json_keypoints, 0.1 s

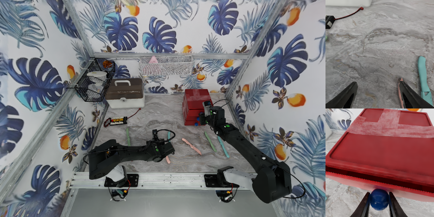R 364 -211 198, 82 16 -55, 21 -98 2, 28. L 231 109 74, 79 15 -60, 17 -99 -3, 70. Camera -127 56 862, 63 0 -77, 0 -100 0
{"right": {"points": [265.3, -230.8, 263.9, 358.4, -187.4, 197.4, 368.6, -234.7, 198.3]}, "left": {"points": [136.6, 91.2, 145.8, 238.7, 65.3, 72.9, 223.6, 153.5, 75.5]}}

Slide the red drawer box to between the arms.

{"right": {"points": [272.0, -215.2, 268.9, 369.7, -187.9, 203.9, 372.9, -207.6, 203.6]}, "left": {"points": [115.2, 81.3, 148.7, 215.9, 69.5, 71.8, 193.9, 151.2, 77.3]}}
